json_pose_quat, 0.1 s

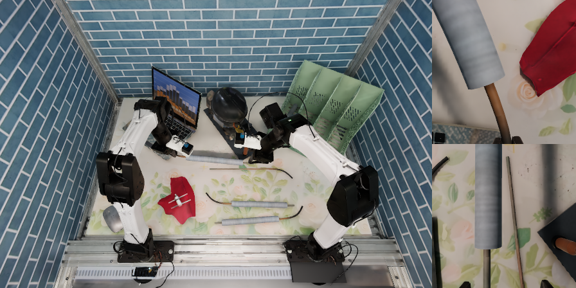R 314 -87 168, 3 46 -89, 99 -10 -2, 48. L 341 214 142, -14 -21 -97, -88 47 3, 5. Camera -90 36 935, 51 1 -86, 0 -100 -2
{"right": {"position": [0.314, -0.087, 0.168], "rotation": [0.164, -0.723, -0.649, -0.171], "gripper": 0.048}, "left": {"position": [0.341, 0.214, 0.142], "rotation": [0.117, 0.513, -0.848, 0.055], "gripper": 0.005}}

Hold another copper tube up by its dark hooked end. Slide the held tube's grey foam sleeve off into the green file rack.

{"right": {"position": [0.311, -0.081, 0.182], "rotation": [0.182, -0.709, -0.655, -0.187]}, "left": {"position": [0.339, 0.215, 0.150], "rotation": [0.115, 0.512, -0.849, 0.062], "gripper": 0.000}}
